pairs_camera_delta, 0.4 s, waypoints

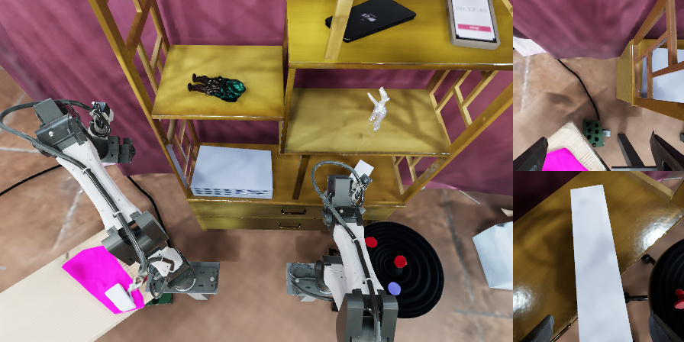R 287 94 964, 41 -10 90, 72 65 -26, 82. L -384 -53 806, 2 0 100, 100 2 -2, 92. Camera 983, -1 -49 -87

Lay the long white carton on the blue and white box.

R: position x=+30 y=-20 z=+69 rotation rx=-9.4 ry=-4.5 rz=-8.2 grip=-1 | L: position x=+0 y=+0 z=+0 rotation rx=+0.1 ry=+0.0 rz=+0.0
